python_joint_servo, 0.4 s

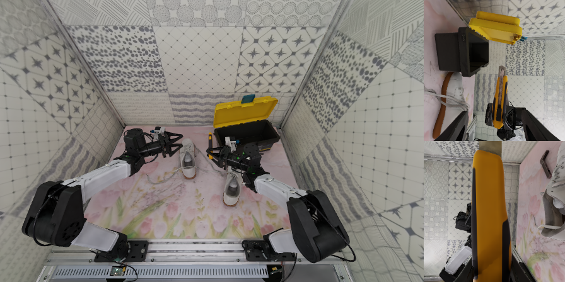R joints 19 84 40 39 -48 82, 336 -57 247, 38 92 -6, 3 -7 -100, 34. L joints -14 91 55 22 48 -77, 398 83 254, 45 -88 -15, 5 -14 99, 64. Camera -43 -61 800, 63 -1 -78, 0 -100 1
right.servo_j([0.338, 1.474, 0.702, 0.689, -0.844, 1.437])
right.gripper.move(0.034)
left.servo_j([-0.238, 1.582, 0.959, 0.387, 0.842, -1.345])
left.gripper.move(0.064)

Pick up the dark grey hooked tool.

right.servo_j([0.179, 1.537, 0.999, 0.017, -1.101, 0.732])
right.gripper.move(0.000)
left.servo_j([-0.178, 1.687, 1.285, -0.251, 0.614, -1.063])
